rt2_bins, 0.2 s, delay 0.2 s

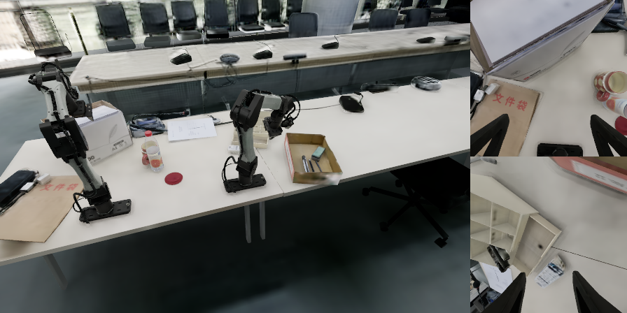R 215 -510 124, 43 3 -90, -90 -7 -43, 55. L 276 361 310, 45 2 -89, 3 -100 -1, 94. Camera -793 -48 849, 75 -20 -63, -26 -96 0

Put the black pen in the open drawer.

0 94 92 126 114 146 181 191 128 128 128 128 128 128 0
